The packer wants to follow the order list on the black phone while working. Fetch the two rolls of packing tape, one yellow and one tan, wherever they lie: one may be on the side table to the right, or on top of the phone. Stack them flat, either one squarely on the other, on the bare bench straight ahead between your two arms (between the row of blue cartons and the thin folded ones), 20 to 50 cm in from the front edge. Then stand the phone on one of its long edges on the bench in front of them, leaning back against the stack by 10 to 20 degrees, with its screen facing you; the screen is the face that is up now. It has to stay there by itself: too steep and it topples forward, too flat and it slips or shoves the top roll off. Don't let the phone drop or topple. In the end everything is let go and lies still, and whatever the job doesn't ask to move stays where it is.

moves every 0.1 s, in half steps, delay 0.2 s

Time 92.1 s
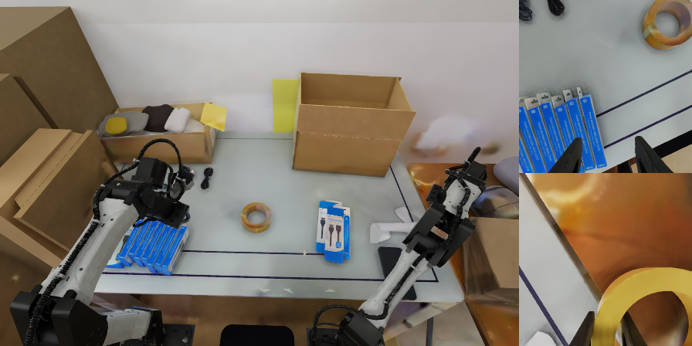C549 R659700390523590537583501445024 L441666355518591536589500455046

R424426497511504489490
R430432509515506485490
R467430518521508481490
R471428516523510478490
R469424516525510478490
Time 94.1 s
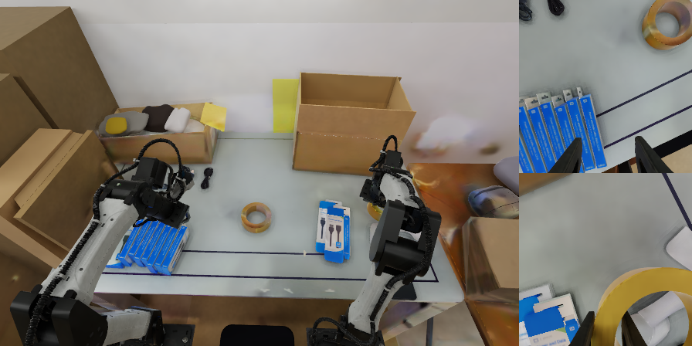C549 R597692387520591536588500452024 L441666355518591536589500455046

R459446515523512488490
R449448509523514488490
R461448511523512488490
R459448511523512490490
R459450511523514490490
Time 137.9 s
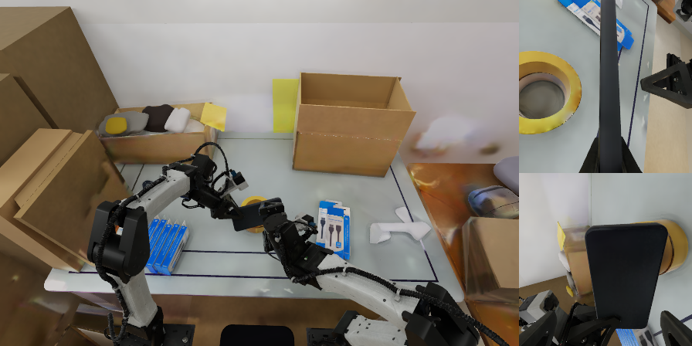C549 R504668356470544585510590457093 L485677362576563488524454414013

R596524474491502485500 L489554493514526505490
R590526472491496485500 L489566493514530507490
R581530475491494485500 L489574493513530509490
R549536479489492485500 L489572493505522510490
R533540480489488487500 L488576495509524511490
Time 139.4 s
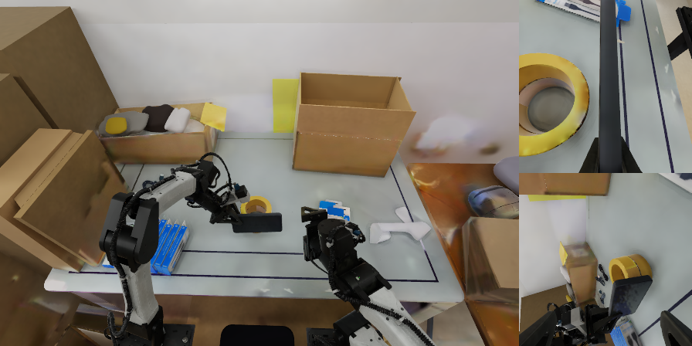C549 R531666349474547584512588454093 L484688363572567484498478403013

R502504502 L492560495491504509490
L491556493491502509490
L491552493493502509490
L491550493493502509490
L491550491491502509490
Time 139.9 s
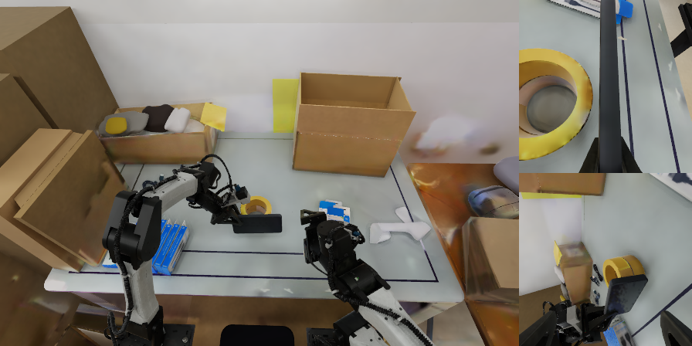C549 R531668349475549583515587454093 L484691364572567483498478403013

L491544493493502509490
L494530494494502506490
L496512496
hold
hold
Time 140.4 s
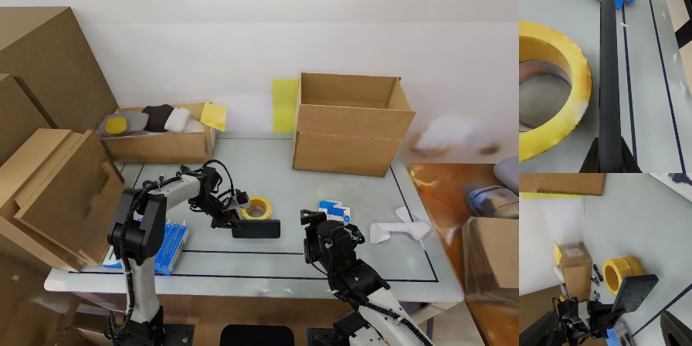C549 R531668349475549583515587453093 L483697363569569480498474403013

hold
hold
hold
hold
hold
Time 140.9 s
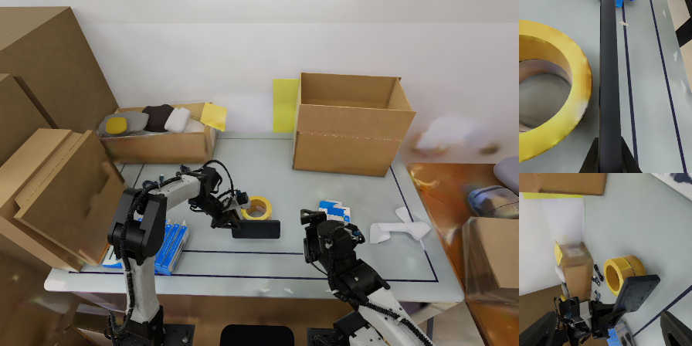C549 R531668349474548584515588454093 L483697363569569480498474403013

L500506500
L500512502
L500516502
L500522502
L502526502
L502522504
L502520504
L502518504
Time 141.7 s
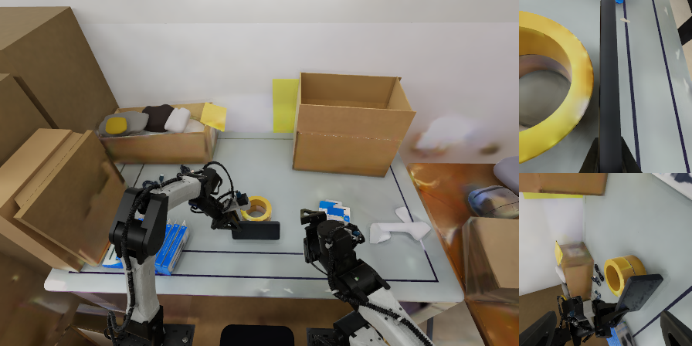C549 R531668349474548584515588454093 L482699363569569479498474404013

L502514502
L500512502
L502508502
L502508502
L500508500
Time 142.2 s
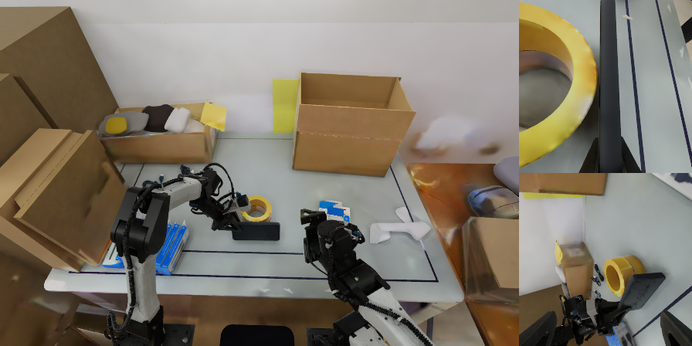C549 R531668349474548584515588454093 L483701363569569480498474403013

L500508500
L500506500
L500506500
L500506500
L500506500
L500504500
L500506500
L502504500
L500504498
L500506498
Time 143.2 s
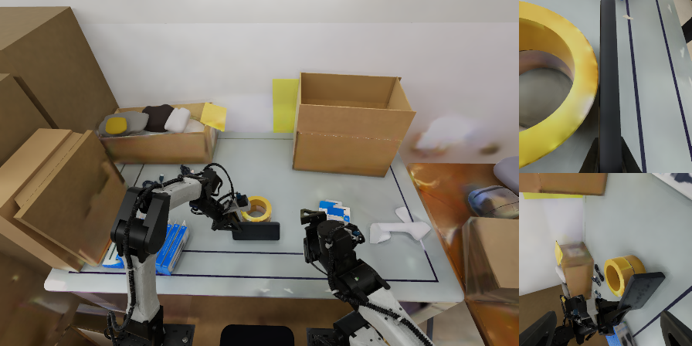C549 R531668349474548584514588454093 L483701363570569480498474403013

L500504498
L500504498500500502514
L500504498500500502506
L500504498500500502505
L500496498
L500490502
L498492502
L498492502
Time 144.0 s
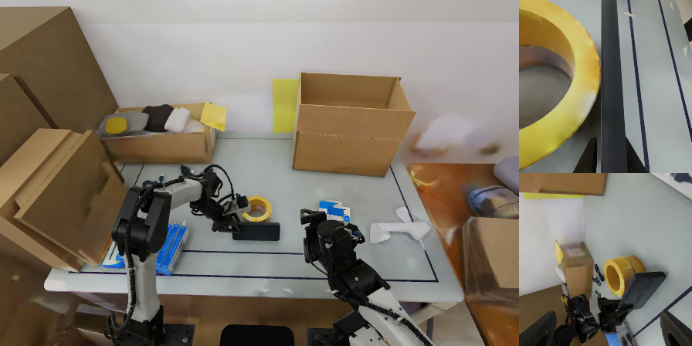C549 R531668349474548584514588454093 L483703363570569480498474404020

L498492500500500502516
L500492500500500502516
L498492502500500502509
L498492502
L498492502
L500492502
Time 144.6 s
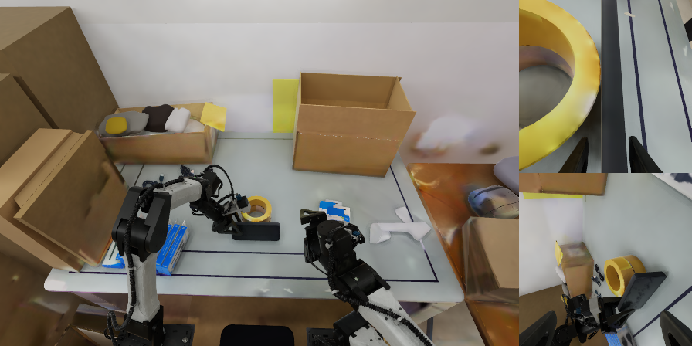C549 R531668349474548584514588454093 L483703363570569480498474404035

L484476507
L469462510
L449442515502500500505
L431430517502500500505
L425420513502502500540
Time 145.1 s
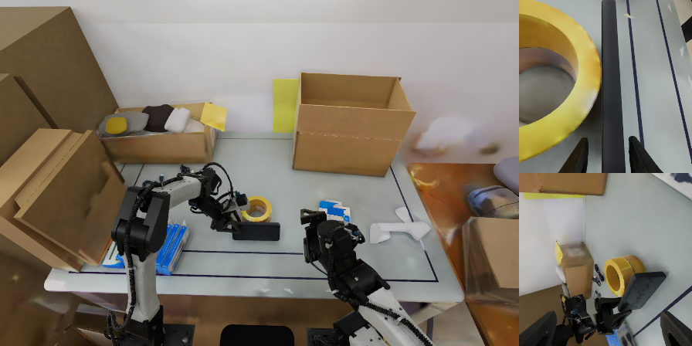C549 R531668349474548584514588454093 L481700365569569479498473404036

L426414507500504500540
L440424496498506498536
L451436489496506498517
L471466480494506500508
L487484479494506500500
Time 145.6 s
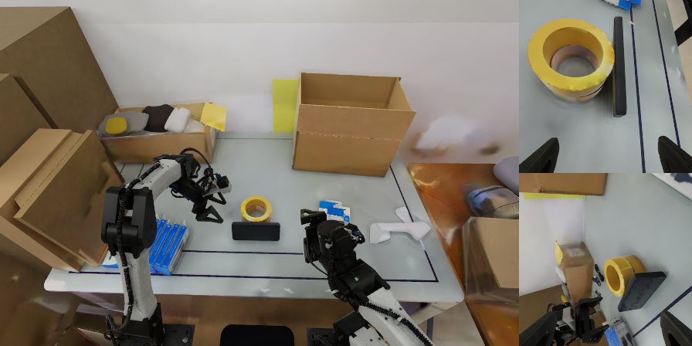C549 R531668349474548584514588454093 L467686372570569484500477403089

L495496482494506500500
L497498488
L497498492
L498500494
L498502496
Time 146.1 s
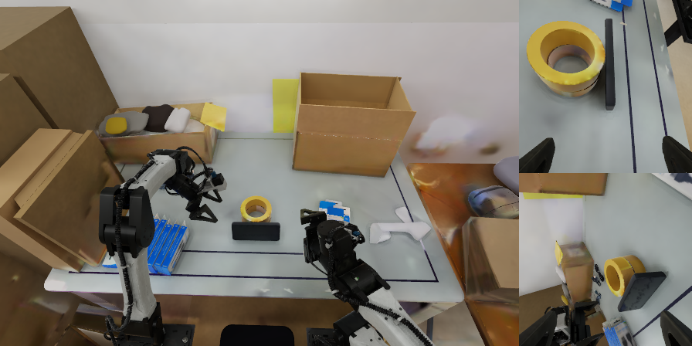C549 R531668349474548584514588454093 L465683370570569481498475403093

hold
hold
hold
hold
hold
